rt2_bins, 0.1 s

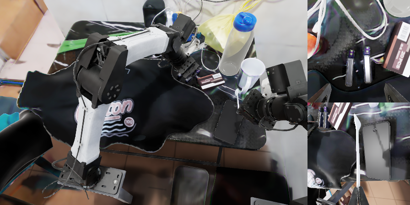R 255 -130 136, 32 42 -85, -29 -81 -51, 3. L 454 62 60, 31 -25 -92, -64 -77 -1, 81. Camera -81 10 727, 47 18 -86, 21 -97 -9

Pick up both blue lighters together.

0 125 123 122 123 125 130 255 128 128 128 128 128 128 36
